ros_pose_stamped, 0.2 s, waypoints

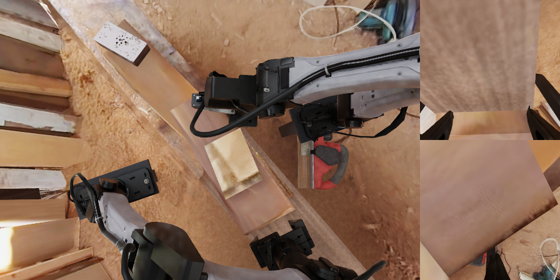R 97 -51 46, 8 22 -97, 93 -36 0, 0. L -221 -45 45, 15 3 -99, -13 99 1, 84. Camera 3 13 717, 6 2 -100, -33 -94 -4
right_pose: {position: {x: 0.0972, y: -0.0506, z: 0.0463}, orientation: {x: -0.819, y: -0.562, z: -0.098, w: 0.067}}
right_gripper: {position: 0.0000}
left_pose: {position: {x: -0.2209, y: -0.0455, z: 0.0454}, orientation: {x: -0.064, y: 0.995, z: 0.009, w: 0.076}}
left_gripper: {position: 0.0835}

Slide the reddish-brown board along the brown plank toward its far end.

right_pose: {position: {x: 0.0935, y: -0.0497, z: 0.0431}, orientation: {x: -0.821, y: -0.557, z: -0.104, w: 0.066}}
left_pose: {position: {x: -0.2110, y: -0.0424, z: 0.0310}, orientation: {x: -0.076, y: 0.993, z: 0.011, w: 0.089}}
left_gripper: {position: 0.0834}
